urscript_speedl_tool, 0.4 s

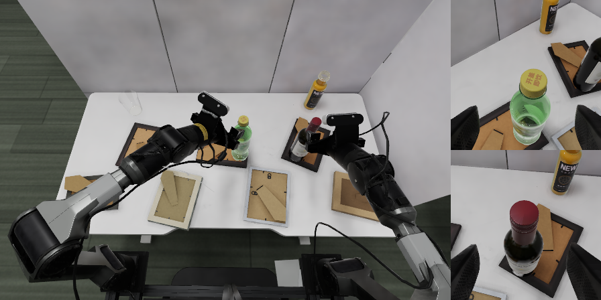R 267 584 334, -7 64 76, 100 0 9, 69. L 6 564 353, 53 62 57, 77 -6 -64, 76. Camera 848, -1 90 44, 100 1 0

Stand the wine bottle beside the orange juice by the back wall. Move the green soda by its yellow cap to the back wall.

speedl(in_tool([0.000, 0.000, 0.000, 0.00, 0.00, 0.00]), a=5) # right
rq_move(72) # right
speedl(in_tool([-0.001, 0.005, 0.000, -0.02, 0.00, 0.07]), a=5) # left
rq_move(59) # left
